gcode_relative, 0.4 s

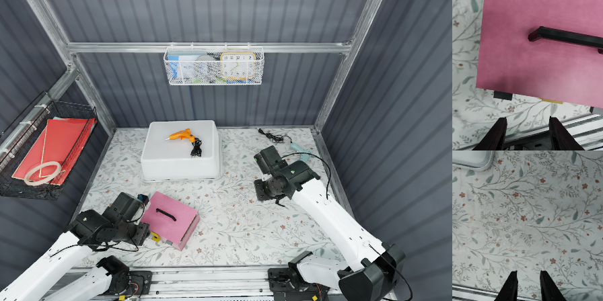R 234 -197 204, 37 8 -93, 19 -98 0, 22. L 134 238 115, 29 -9 -95, -30 -95 -1, 44. Camera -133 -60 867, 64 0 -77, -2 -100 -1

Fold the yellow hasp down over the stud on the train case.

T1 G91 G1 X0.3 Y0.0 Z0.1 A0.0 B-0.1 C0.0 S22.0
T2 G91 G1 X9.3 Y39.2 Z18.3 A0.4 B0.2 C9.3 S50.3
